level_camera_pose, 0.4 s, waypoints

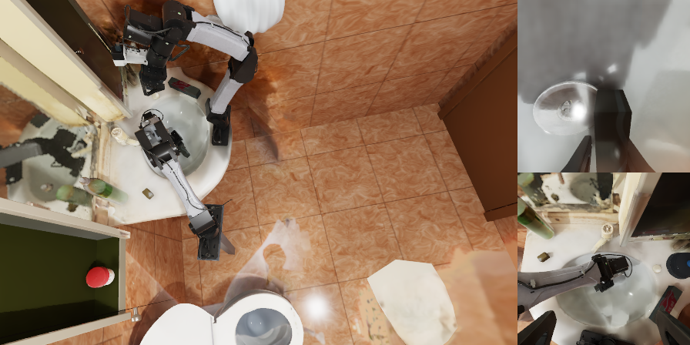R -355 711 581, -58 81 -12, -18 1 98, 92. L -371 1179 568, 28 96 10, 73 -28 62, 29. Camera 1058, 0 94 35, 100 0 0
R411678395442581488482501598092 L407795392528596510573472562029

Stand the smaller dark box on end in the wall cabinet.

L407795392526596510574474562012
